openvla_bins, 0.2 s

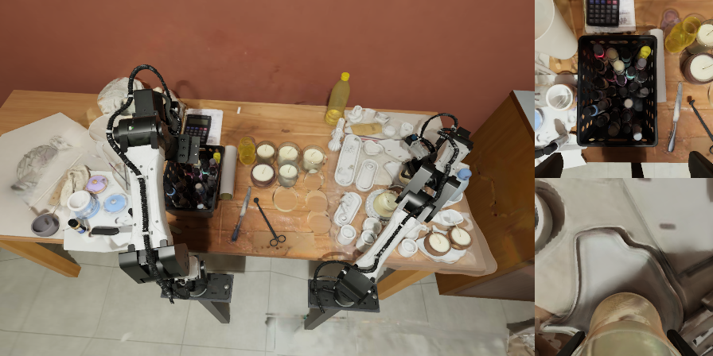R 520 -24 1098, -16 24 96, 91 -34 24, 61. L -237 -68 808, 2 7 100, 100 6 -2, 94. Camera 968, 1 -52 -85

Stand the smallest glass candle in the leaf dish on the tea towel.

128 128 128 129 129 128 160 128 128 128 128 128 128 255
